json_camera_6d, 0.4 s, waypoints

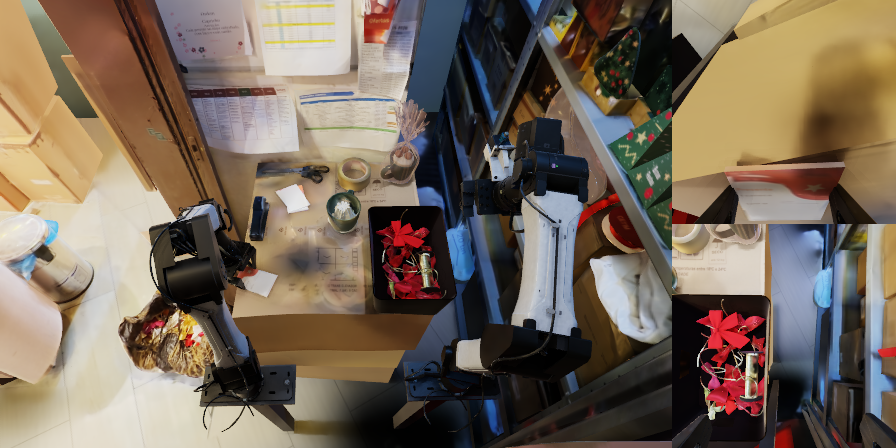R 307 -42 763, 0 11 99, 100 -3 1, 95. L -236 138 996, 28 61 74, 35 -78 52, 61. Camera 921, 0 -55 -83
{"right": {"position": [0.307, -0.042, 0.763], "rotation": [-0.026, -0.994, 0.106, 1.000, -0.025, 0.006], "gripper": 0.095}, "left": {"position": [-0.236, 0.138, 0.996], "rotation": [-0.893, -0.115, 0.435, 0.352, -0.781, 0.516], "gripper": 0.061}}

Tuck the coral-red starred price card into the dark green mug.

{"right": {"position": [0.307, -0.041, 0.763], "rotation": [-0.026, -0.994, 0.106, 1.000, -0.025, 0.007], "gripper": 0.095}, "left": {"position": [-0.232, 0.122, 0.976], "rotation": [-0.896, -0.162, 0.414, 0.370, -0.787, 0.493], "gripper": 0.049}}
